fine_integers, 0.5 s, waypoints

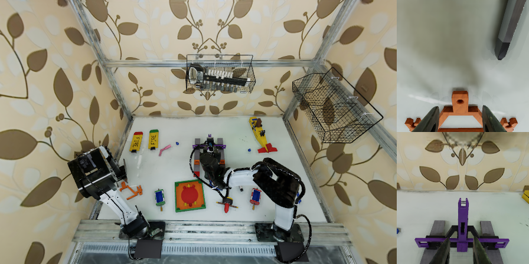R 372 -5 162, 99 -1 -17, -1 -100 1, 24. L 219 470 25, -16 -9 -98, 49 -87 0, 46. Camera -124 31 871, 64 3 -77, 2 -100 -2
37238,-457,16196,23907,-15,20205,2385,21872,46994,2455,29858,7753,-2699,4594

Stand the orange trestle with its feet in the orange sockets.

37210,-482,16084,23947,55,20246,2339,22036,47075,1348,29925,7615,-2664,4490
